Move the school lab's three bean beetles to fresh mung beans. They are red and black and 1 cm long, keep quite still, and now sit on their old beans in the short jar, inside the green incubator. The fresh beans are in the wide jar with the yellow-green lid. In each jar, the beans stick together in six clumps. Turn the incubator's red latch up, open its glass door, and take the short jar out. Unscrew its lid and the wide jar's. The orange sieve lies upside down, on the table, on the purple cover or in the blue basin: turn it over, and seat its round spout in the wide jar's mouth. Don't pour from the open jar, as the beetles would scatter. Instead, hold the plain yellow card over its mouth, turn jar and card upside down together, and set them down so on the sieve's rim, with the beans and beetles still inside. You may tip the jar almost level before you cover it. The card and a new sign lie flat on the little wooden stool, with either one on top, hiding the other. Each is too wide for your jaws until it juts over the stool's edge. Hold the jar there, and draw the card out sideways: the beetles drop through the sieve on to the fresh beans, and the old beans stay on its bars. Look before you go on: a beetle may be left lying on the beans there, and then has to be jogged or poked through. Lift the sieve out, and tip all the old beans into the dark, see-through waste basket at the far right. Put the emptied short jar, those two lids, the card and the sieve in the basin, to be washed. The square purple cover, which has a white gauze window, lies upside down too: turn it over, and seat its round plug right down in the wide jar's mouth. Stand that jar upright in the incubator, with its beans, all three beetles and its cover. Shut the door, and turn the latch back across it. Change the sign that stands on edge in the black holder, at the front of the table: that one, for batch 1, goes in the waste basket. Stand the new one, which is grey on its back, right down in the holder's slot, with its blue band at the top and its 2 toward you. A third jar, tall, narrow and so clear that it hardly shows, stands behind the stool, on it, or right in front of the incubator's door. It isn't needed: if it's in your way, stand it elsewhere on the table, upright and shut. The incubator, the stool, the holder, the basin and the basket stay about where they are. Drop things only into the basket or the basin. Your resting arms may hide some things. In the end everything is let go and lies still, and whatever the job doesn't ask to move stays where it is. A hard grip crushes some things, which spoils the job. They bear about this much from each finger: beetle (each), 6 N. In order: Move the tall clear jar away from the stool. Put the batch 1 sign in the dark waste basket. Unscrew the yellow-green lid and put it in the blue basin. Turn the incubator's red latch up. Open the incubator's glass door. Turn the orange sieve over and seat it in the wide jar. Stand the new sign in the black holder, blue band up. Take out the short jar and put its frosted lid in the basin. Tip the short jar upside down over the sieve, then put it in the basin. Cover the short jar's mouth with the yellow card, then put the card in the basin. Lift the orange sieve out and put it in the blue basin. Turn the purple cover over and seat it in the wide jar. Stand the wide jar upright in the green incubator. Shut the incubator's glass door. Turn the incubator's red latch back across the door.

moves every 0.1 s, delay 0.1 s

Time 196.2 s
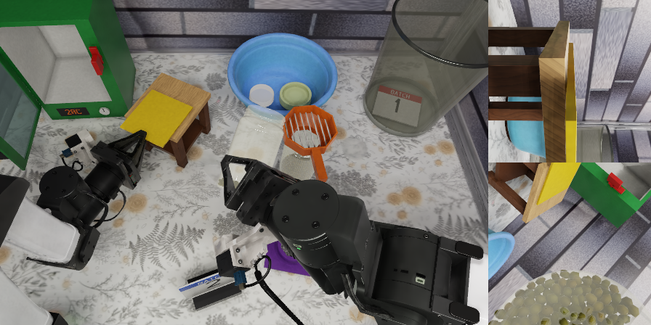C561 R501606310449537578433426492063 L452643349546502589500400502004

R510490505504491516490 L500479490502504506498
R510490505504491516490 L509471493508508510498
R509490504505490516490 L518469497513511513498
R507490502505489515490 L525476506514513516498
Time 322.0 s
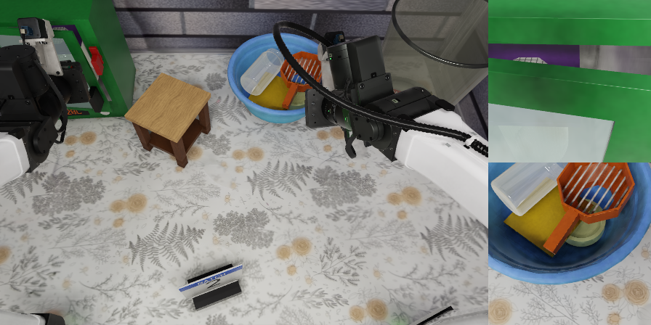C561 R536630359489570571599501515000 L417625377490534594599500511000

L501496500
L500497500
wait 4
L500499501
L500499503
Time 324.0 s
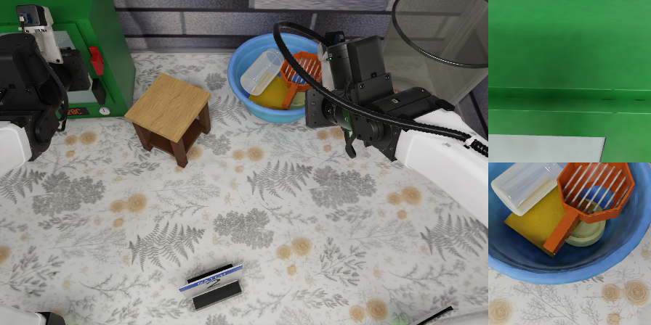C561 R536630359489570571599501515000 L417621381490530595599500510000

L500501498
L500500497
L500500497
L501501491
L501501487
L501501484
L501503482
L501506483
L501509484
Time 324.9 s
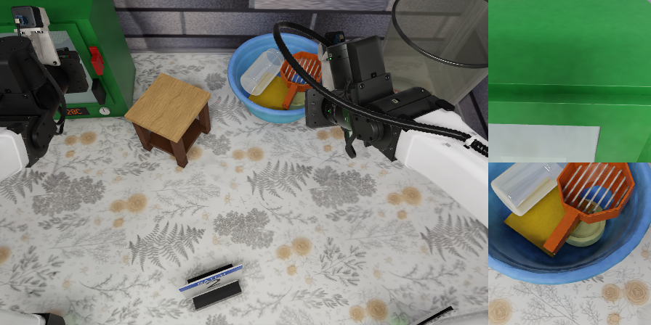C561 R536630359489570571599501515000 L417619379490527596599499510000

L501510484
L501509484
L501508486
L500508489
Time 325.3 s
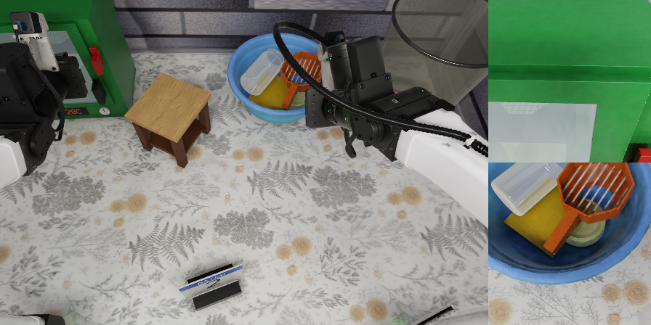C561 R536630359489570571599501515000 L417619376490527596599499510000

L500510492497500500500
L499512492496499500500
L499512492496499500500
L499512492496499500500
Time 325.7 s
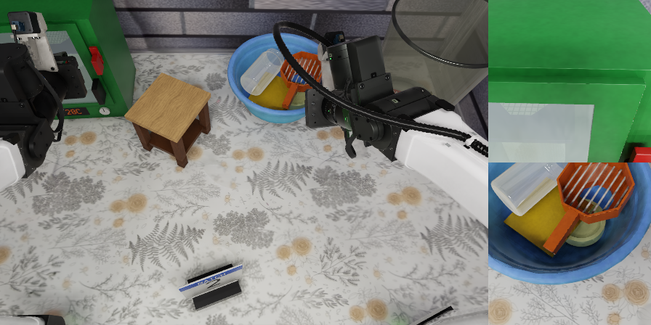C561 R536630359489570571599501515000 L417618375491527596599499510000

L500510494497500500500
L500507496
L500505498
L500503498
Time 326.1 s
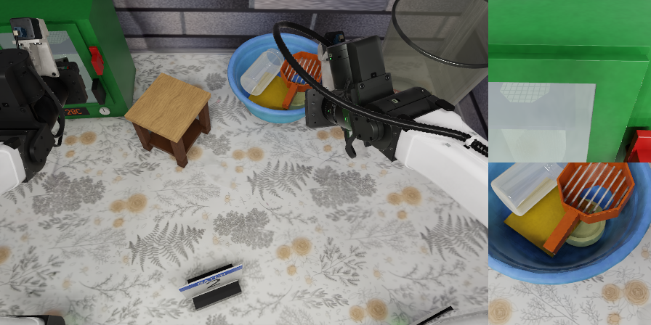C561 R536630359489570571599501515000 L417621374491529595599499510000

L500502499
hold
hold
hold
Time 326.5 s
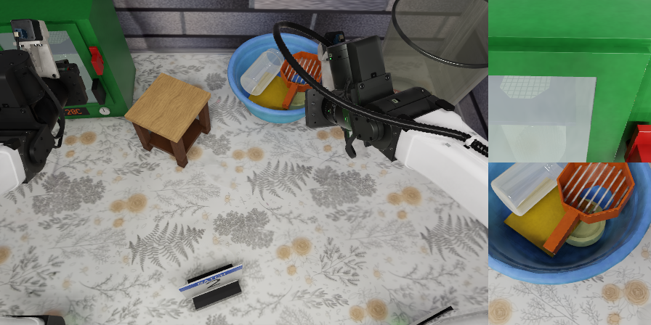C561 R536630359489570571599501515000 L417621373491529595599500510000

L502498500505499500540
L504496499510497501540
L512496496518497502529
L517491494525496502500
L521494494526496502500
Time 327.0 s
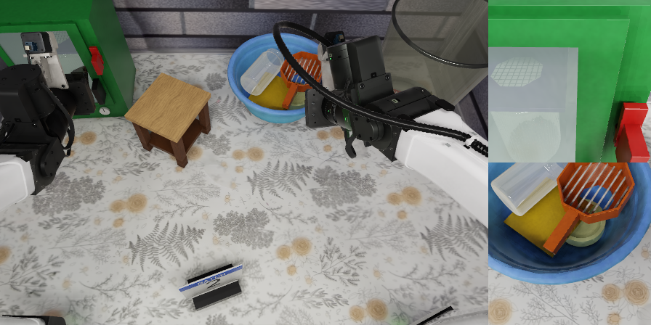C561 R536630359489570571599501515000 L421625371490524597600500510041

L521497497526496503500
L511495501520496502500
L504494509515497502500
L501489516512497501500
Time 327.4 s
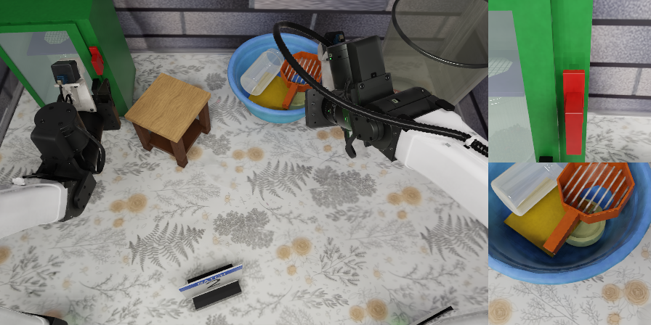C561 R536630359489570571599501515000 L429629369491508599600500509041

L501491517509498501500
L499496519505499501500
L498497518503499501500
L497499518
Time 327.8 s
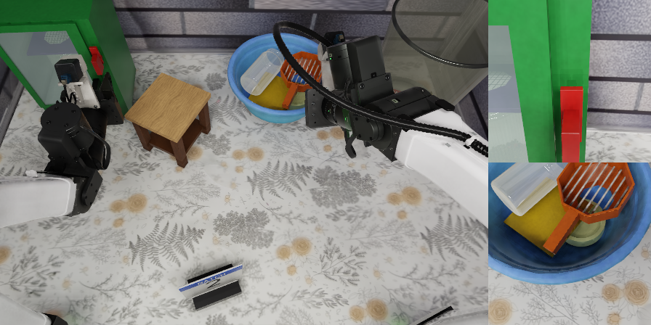C561 R536630359489570571599501515000 L430628372489502599599500511041

L497502517500500501500
L496505516
L496504514
L497503514
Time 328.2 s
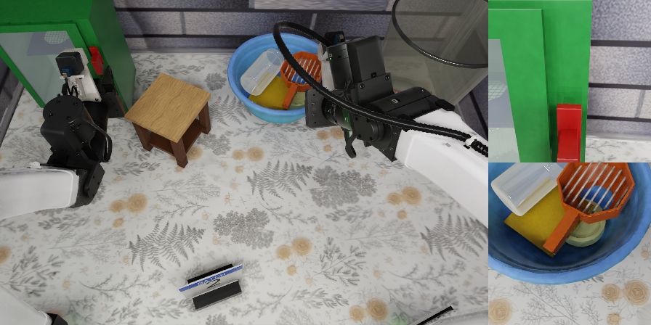C561 R536630359489570571599501515000 L429627376489500599599500511041

L498501514500499500500
L497501513
L497504511
L497508508
